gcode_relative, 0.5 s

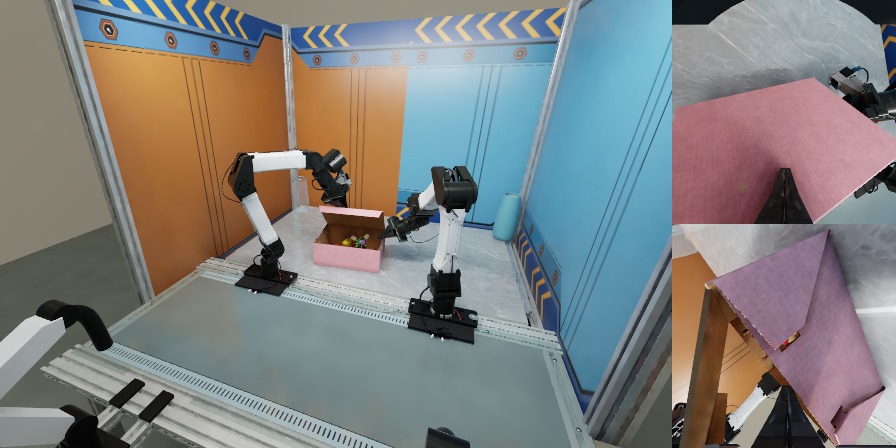R 259 -47 107, -3 83 -56, -45 -51 -73, 0. L 234 94 220, 38 -41 -83, -20 -91 36, 0. Camera -828 -270 634, 86 33 -39, 36 -93 0

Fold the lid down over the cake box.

T1 G91 G1 X-0.1 Y0.2 Z0.0
T2 G91 G1 X-10.9 Y-0.7 Z-12.0 A0.2 B-0.5 C0.3 S0.0
